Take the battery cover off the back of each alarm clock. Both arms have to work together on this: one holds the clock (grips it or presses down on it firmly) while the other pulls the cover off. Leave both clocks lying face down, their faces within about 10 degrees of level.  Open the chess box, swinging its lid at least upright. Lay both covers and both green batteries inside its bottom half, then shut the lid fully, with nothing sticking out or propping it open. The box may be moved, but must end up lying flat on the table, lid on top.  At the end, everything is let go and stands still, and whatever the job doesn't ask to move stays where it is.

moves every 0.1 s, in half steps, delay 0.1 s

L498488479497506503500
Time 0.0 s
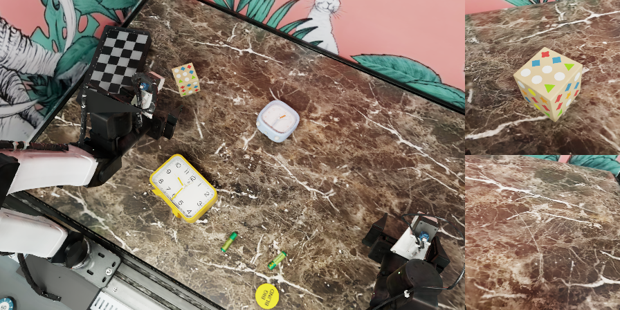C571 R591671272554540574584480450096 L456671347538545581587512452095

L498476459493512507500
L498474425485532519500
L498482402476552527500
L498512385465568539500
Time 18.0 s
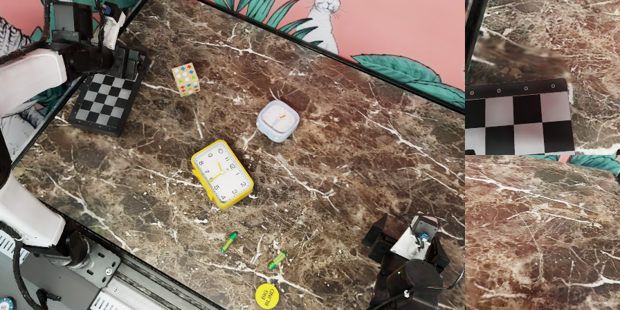C571 R591671272554540574584480450096 L430670375519579558595500468090

L500524486490498499500
L500522489493498499500
L500520492494498500500
L500518494
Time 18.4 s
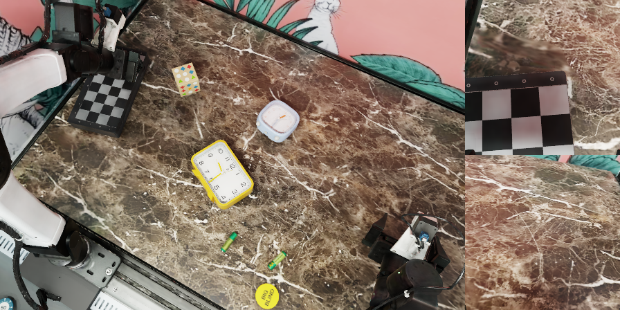C571 R591671272554540574584480450096 L430671374519580556595499469090

L500518494
L500516494
L500514494
L500508497
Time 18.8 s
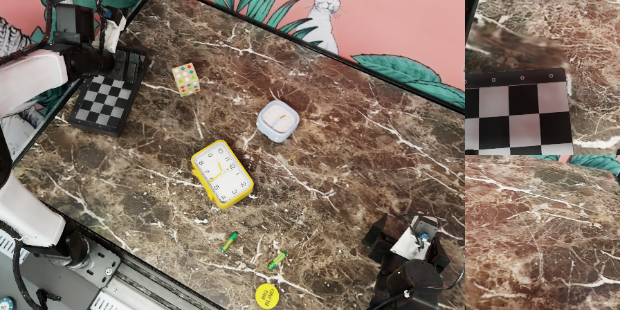C571 R591671272554540574584480450096 L430672373519581555595499469090

hold
hold
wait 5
L497486523496498501500
L496472544492498503500
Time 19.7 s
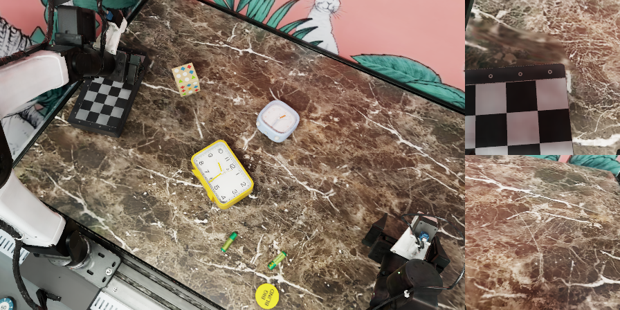C571 R591671272554540574584480450096 L430673372519582554595499469090

L491474589480494506500
L487482616468490510500
L484510613459490510500
L480538584452490512500
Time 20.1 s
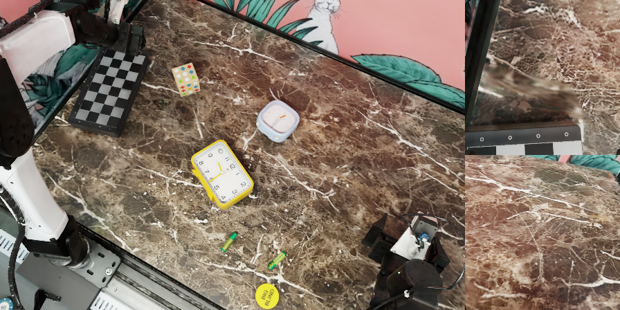C571 R591671272554540574584480450096 L431668392516585551596499471090

L478552531453492510500
L475548506462492507500
L476532479472494506500
L480512478483494503500
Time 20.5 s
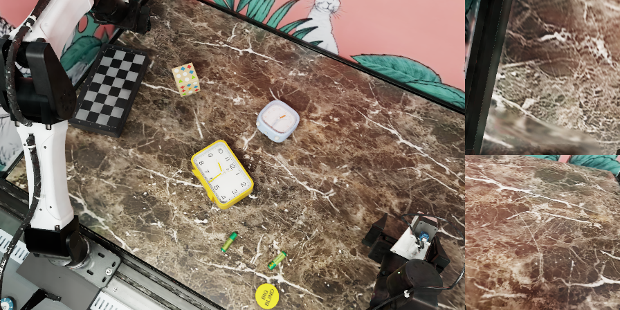C571 R591671272554540574584480450096 L431675404511592537596499473090

L483498480490496502500
L487492490
L486492494
L487490496
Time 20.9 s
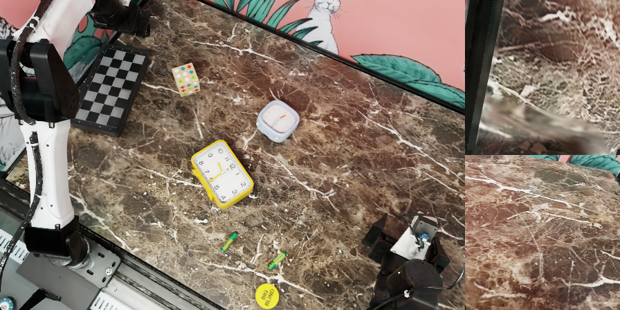C571 R591671272554540574584480450096 L430677402510594532597498474090

L489490500
L493488501
L497488503
L501492501
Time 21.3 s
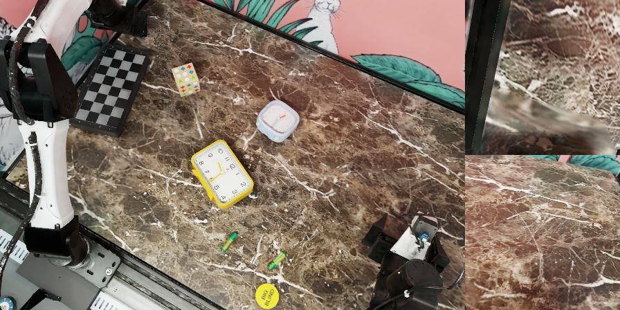C571 R591671272554540574584480450096 L428676401510595531597498476090

L501496501
L501496501
L501496501
L501496501
L501496501
L501496501
L501496501
L501496501
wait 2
L503518497
L504540496
L503554494
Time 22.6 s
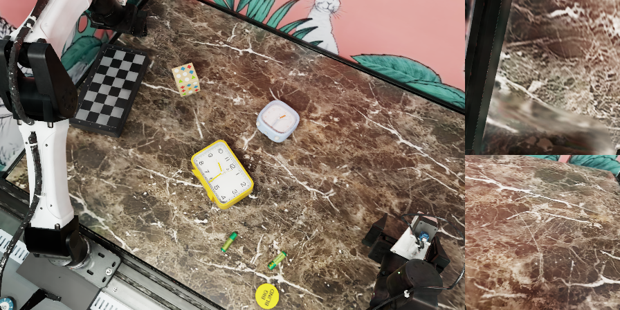C571 R591671272554540574584480450096 L428679401510595530597498476090

L504546499
L504522510508500500500
L506508511508500500500
L504500510506500500500
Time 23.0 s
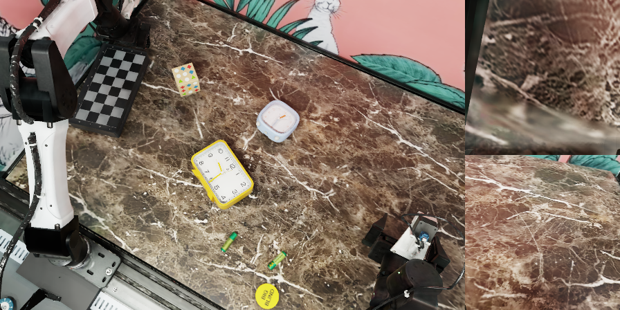C571 R591671272554540574584480450096 L428686400509595529597498476090

L503498506
L503498503
L504498501
L504498501
L504498501
hold
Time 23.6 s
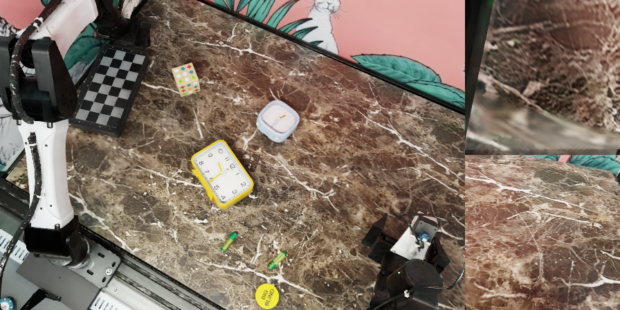C571 R591671272554540574584480450096 L428686400509595530597498476089

hold
hold
hold
hold
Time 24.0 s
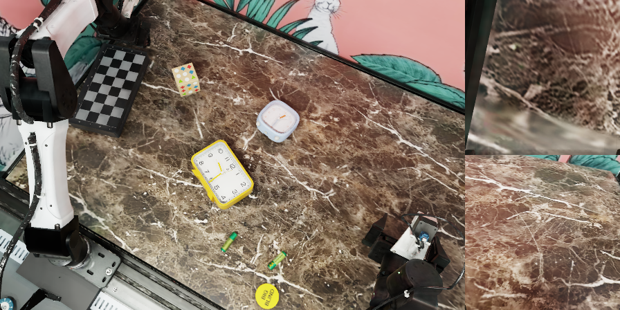C571 R591671272554540574584480450096 L428686401509595531597498476089

hold
L499496499
L497502492
L496510484
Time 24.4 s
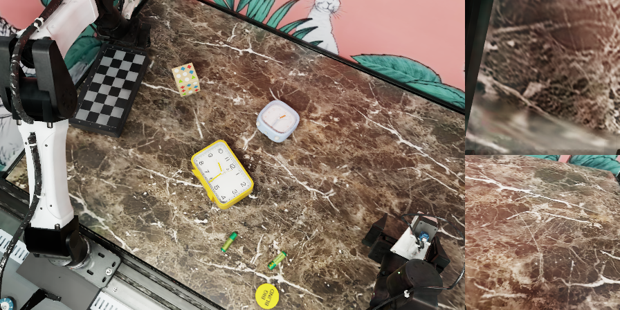C571 R591671272554540574584480450096 L428687400509595531597498476089

L495508470
L497502466
L497502446500502500500
L497506435
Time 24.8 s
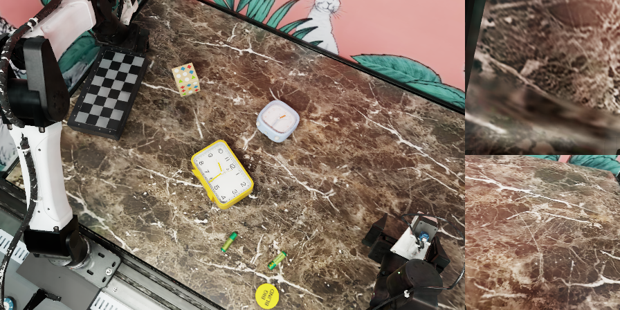C571 R591671272554540574584480450096 L428687396509594532597499476089

L496510426497504500500
L496514424
L498516422497504500500
L496518421494506500500
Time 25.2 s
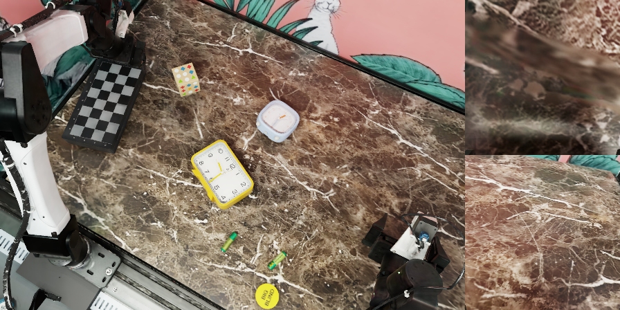C571 R591671272554540574584480450096 L427685385509594534597499476089

L498522422494506500500
L498522425492506500500
L499524432492506500500
L499524435490506499500
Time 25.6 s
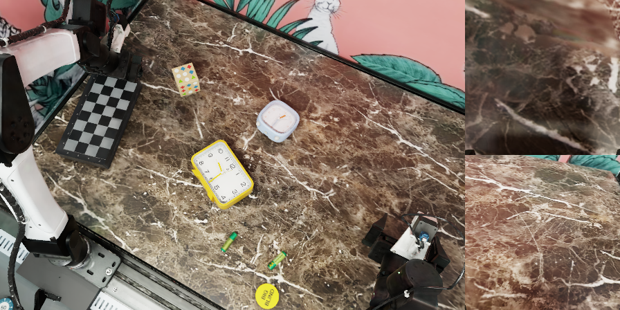C571 R591671272554540574584480450096 L426684373509593536597500475089

L501526453489504500500
L503526466489504500500
L506510489489504500500
L510494501489504500500
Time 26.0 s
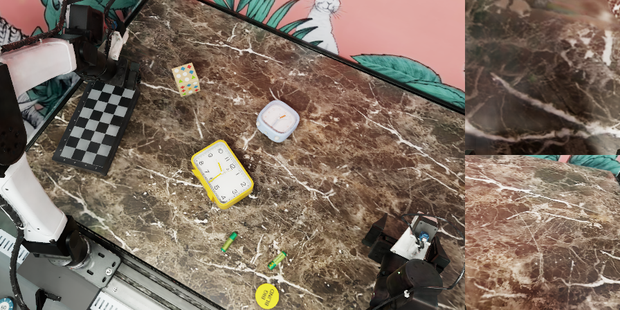C571 R591671272554540574584480450096 L425684370509593537597500475089

L508458500489504500500
L510428501490504499500
L506448494490504499500
L506470486490502499500
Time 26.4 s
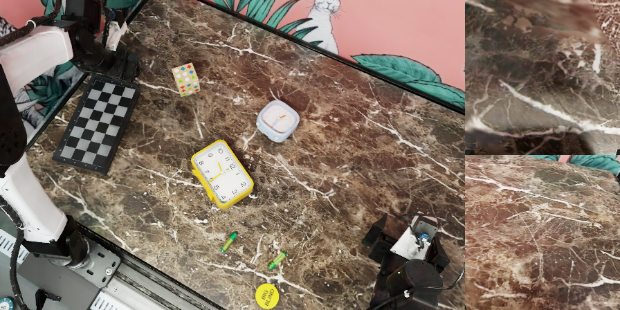C571 R591671272554540574584480450096 L426676372509593535597500474089

L506496483490504499500
L504506487492504500500
L506504494494504500500
L506504497
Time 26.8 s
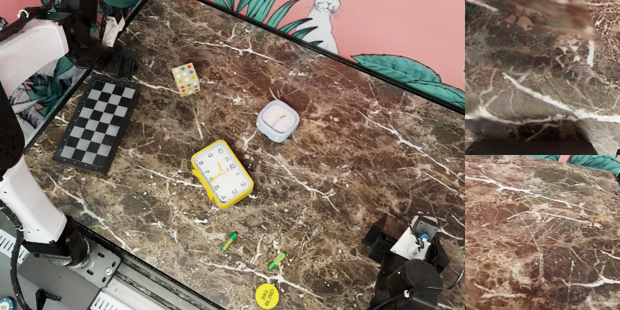C571 R591671272554540574584480450096 L426674370509594533597500474089

L506502500
L506502503
L506504503
L504506501
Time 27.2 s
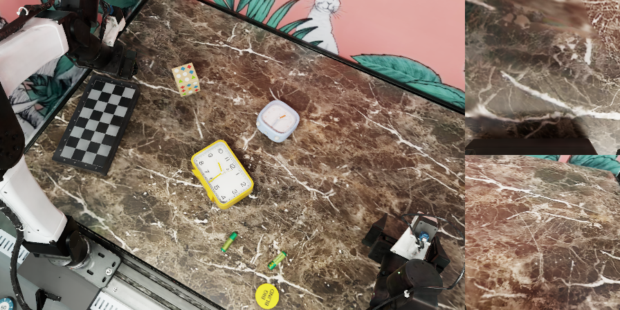C571 R591671272554540574584480450096 L426673371510594533596500473089

L501510499
L500510500
L500510500
L500508500
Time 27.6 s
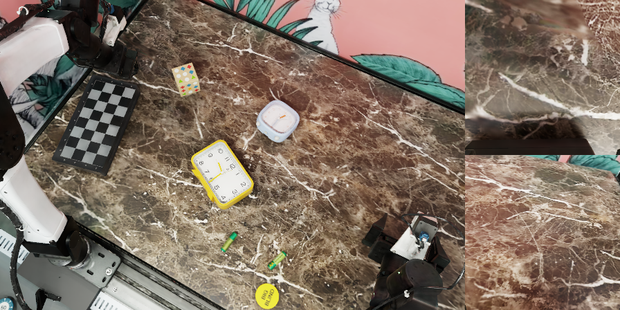C571 R591671272554540574584480450096 L427673370510594532596499473089

L500506500
hold
hold
hold
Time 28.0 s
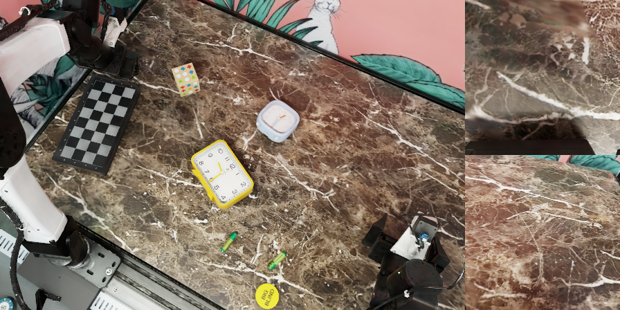C571 R591671272554540574584480450096 L427674370510594531596499473089

R477484506 L489486483500496497500
R455468512 L477472463497492494500
R411460525500490500493 L457468424494478486500
R383458534500482503493 L440462393493464476500
R372472537497476503485 L428462379491450469505
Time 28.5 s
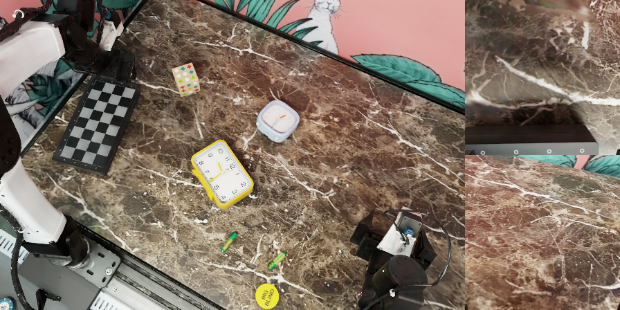C571 R580667275548540578588480456092 L424673364512595529597495476089

R370484532493472504489 L432470383493444465505
R374492531493466504482 L441486383490444462505
R374490534494462506488 L447498380488444461500
R373488535496456507481 L451504384490452462500
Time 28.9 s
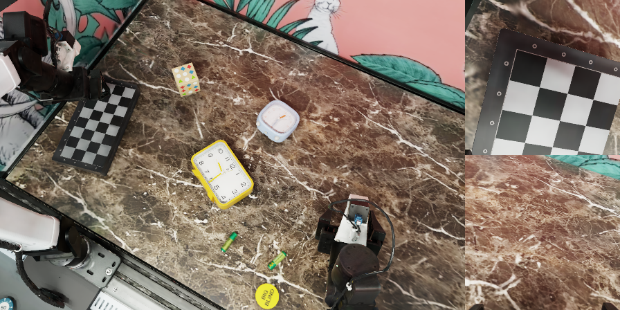C571 R557665281530544585595480476071 L411669346518594530598480505094

R366492539496450507487 L455506392491458466500
R362500541493444507480 L471512415496474476500
R358504539493440507486 L484518437497486483500
R356502538493438507479 L500512460498496490500
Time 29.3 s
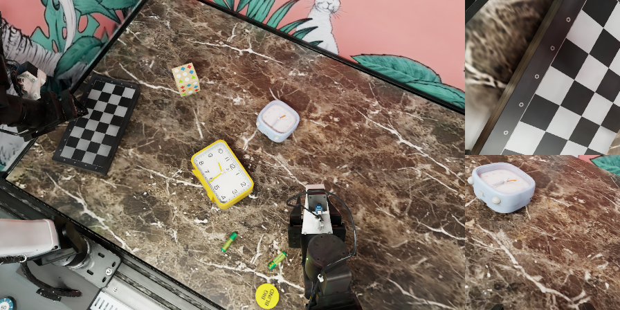C571 R537665286507546588599483501046 L402671331525592530590467528095

R355500537494434506486 L505504477
R352502537494432506479 L504496487
R352504534494430506486 L504496487
R349506531493430507484 L504496487
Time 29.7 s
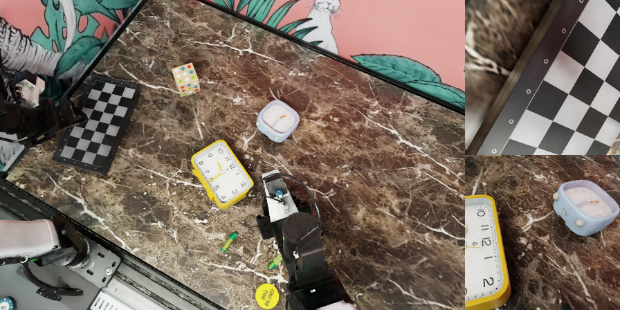C571 R516666293478549584594487532019 L402673329527592530589465529095

R348506527493430507491 L504496487
R345508524493430507491 L503498489
R345512521493430507500 L501500493
R346516517493430507500 L501502496
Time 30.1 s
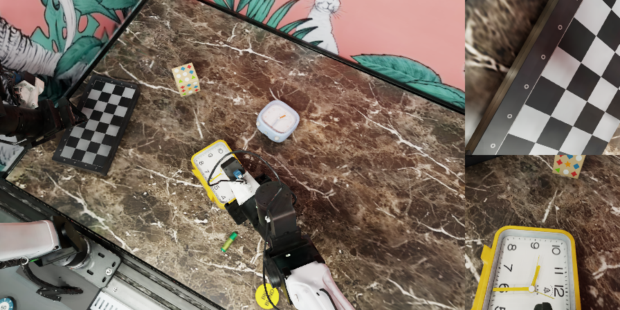C571 R491667301447550569577492564000 L403672328527591531589464528095

R347520516492432506500
R347522513492434506500
R346524511490436504500
R346532508490440504500
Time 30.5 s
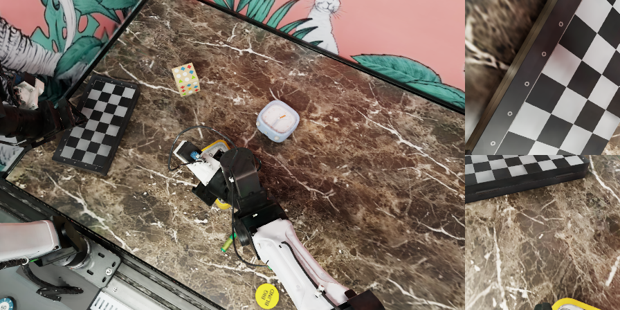C571 R471669307429548552557495582000 L403672328527591531589464528095

R344540507489444503500
R357548503489454500500
R368554500487464499500
R404554492489476497500
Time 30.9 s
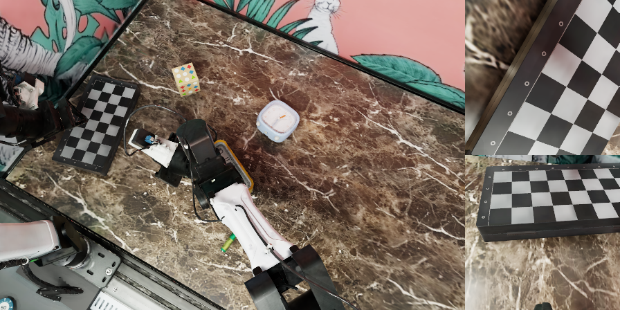C571 R447673313417546533535497594000 L403672328527591531589464528095

R431550491489486497500
R466540486490492496500
R483524489491494497500
R491514492493496499500
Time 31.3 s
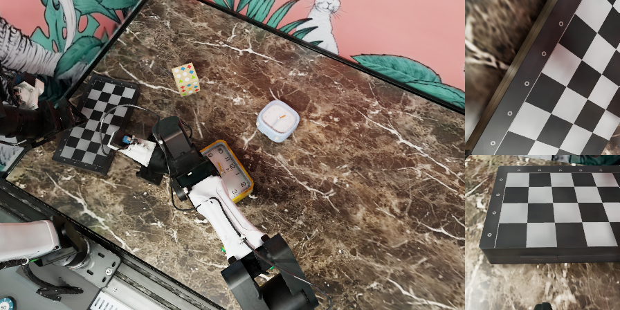C571 R437679313416548526529499596000 L403672328527591531589464528095

R490508493494496500500
R491510492
R491512492494496500500
R494514492
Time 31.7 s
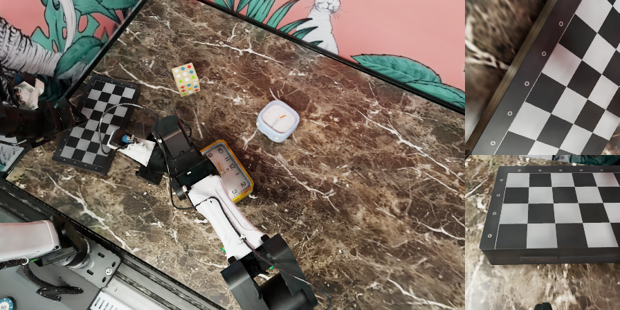C571 R437679313416548525528500596000 L403672328527591531589464528095

R494510492
R496504493
R496498496
R496496499
